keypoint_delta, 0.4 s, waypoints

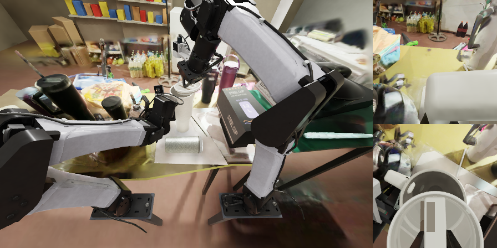R 9 262 429, -27 90 35, 80 1 60, 24. L -102 392 439, -13 35 93, 99 -2 15, 15. Camera 567, 1 76 65, 100 -1 0

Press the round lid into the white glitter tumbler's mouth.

R492518512516498519478498489 L496515495482523488511518493
